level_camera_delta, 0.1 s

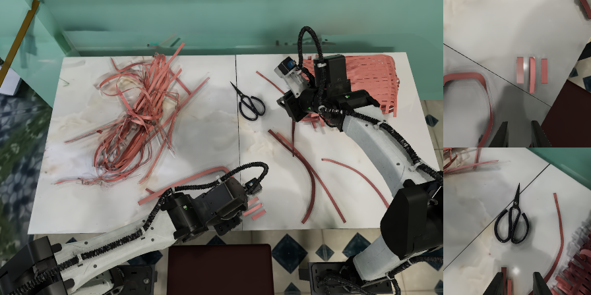R 170 728 426, -44 75 49, 75 0 66, 27. L 31 788 146, 42 87 26, 52 0 -85, 21. Camera 888, 0 93 36, 100 0 0

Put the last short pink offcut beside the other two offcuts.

R500500500500500500501 L475488491499501502499
